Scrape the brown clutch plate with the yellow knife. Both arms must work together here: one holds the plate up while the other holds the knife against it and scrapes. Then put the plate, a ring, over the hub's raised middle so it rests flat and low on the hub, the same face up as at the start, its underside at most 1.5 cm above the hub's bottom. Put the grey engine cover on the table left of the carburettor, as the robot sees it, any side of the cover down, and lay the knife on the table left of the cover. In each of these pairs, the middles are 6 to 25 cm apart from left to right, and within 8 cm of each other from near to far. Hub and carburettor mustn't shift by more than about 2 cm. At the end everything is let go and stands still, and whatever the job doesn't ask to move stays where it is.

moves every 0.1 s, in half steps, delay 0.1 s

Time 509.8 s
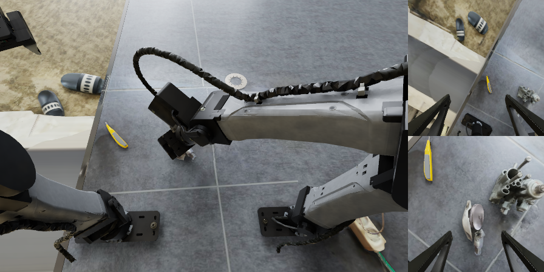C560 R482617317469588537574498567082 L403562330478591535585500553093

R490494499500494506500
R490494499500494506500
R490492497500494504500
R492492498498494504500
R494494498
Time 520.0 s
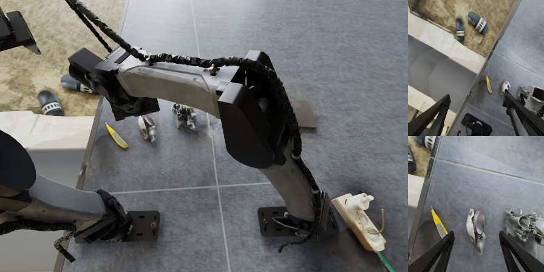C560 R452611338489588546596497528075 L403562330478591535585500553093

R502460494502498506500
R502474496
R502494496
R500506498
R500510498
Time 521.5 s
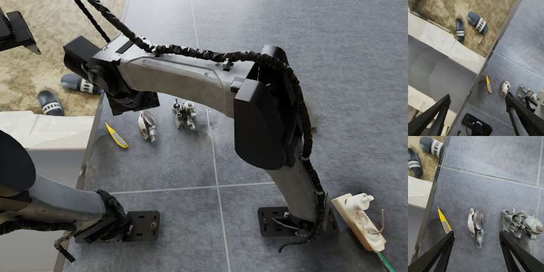C560 R453605338486587548596500528075 L403562330478591535585500553093

R500506500
R498506498
R498506500
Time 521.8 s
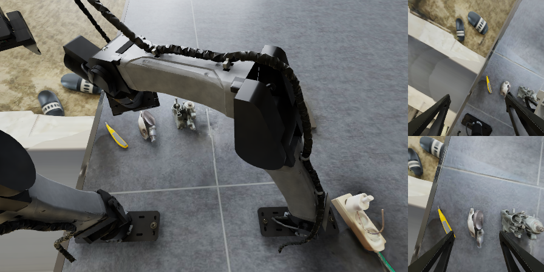C560 R453605338486587548596500528075 L403562330478591535585500553093

R500506500
R500506500
R500506500
R500506500
done
